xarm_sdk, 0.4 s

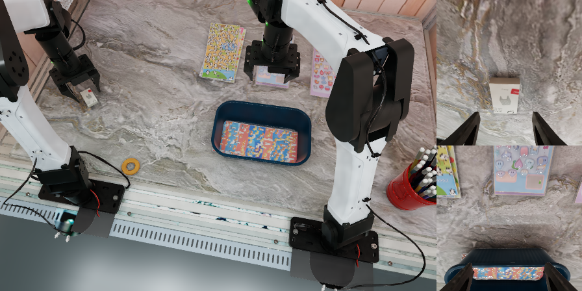R 342 -99 119, 4 -3 -100, 4 -100 3, 79. L 264 382 34, -13 -12 -98, 72 -69 -1, 58. Camera -145 -60 725, 42 8 -91, 18 -98 0
right.set_servo_cartesian([341.6, -99.1, 119.2, 178.4, -2.1, 2.5])
right.set_gripper_position(732)
left.set_servo_cartesian([263.8, 382.4, 33.9, -179.7, 10.3, 46.0])
left.set_gripper_position(541)

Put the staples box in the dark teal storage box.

right.set_servo_cartesian([344.4, -98.1, 122.0, 179.2, -2.8, 1.8])
right.set_gripper_position(742)
left.set_servo_cartesian([266.7, 385.3, 8.9, -179.6, 10.5, 45.7])
left.set_gripper_position(524)
